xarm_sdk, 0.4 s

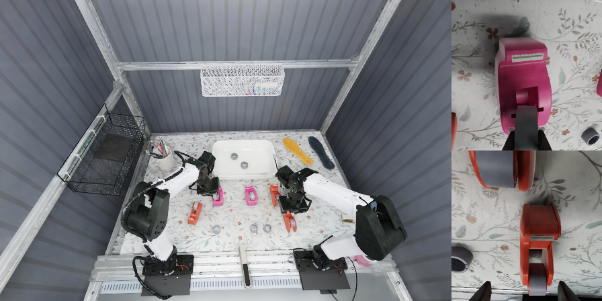R 177 -207 78, -13 -1 -99, 8 -100 0, 56. L 277 121 78, -1 -32 -95, 2 -95 32, 18. Camera -121 66 886, 63 0 -77, -2 -100 -1
right.set_servo_cartesian([177.2, -207.4, 78.0, -179.9, 7.5, 4.3])
right.set_gripper_position(497)
left.set_servo_cartesian([277.3, 120.8, 78.4, 161.4, 0.8, 0.9])
left.set_gripper_position(163)

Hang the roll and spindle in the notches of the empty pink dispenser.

right.set_servo_cartesian([177.2, -207.4, 78.1, -179.9, 7.4, 4.3])
right.set_gripper_position(502)
left.set_servo_cartesian([279.3, 118.3, 72.8, 167.9, 0.1, 0.6])
left.set_gripper_position(0)
